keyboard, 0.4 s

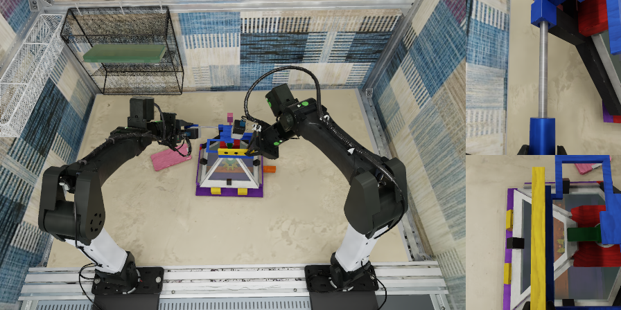R 38 711 431, -61 79 1, 4 2 100, 8. L -155 732 541, 63 57 53, -3 70 -71, 16. Camera 898, -2 86 51, 100 2 0

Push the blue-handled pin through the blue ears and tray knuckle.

R> w1 x8 L> d6 f1 w2 k1 e1 x16
